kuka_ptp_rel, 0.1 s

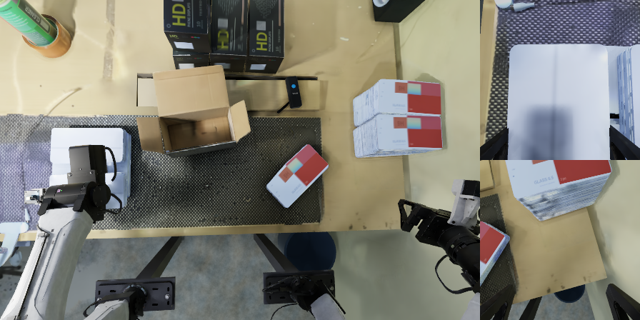R joints -52 82 78 -63 -17 -34, 238 -456 215, 47 -12 -88, -26 -97 -1, 94. L joints 6 96 58 -49 -30 -86, 285 343 66, 1 50 -87, 100 3 3, 92. Camera 302 10 769, 9 -9 -99, -1 -100 9

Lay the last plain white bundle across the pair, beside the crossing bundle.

R: GRIP(94.6)
L: PTP_REL {A1 -0.04, A2 -0.03, A3 0.13, A4 -0.24, A5 0.03, A6 0.03}
L: GRIP(51.7)
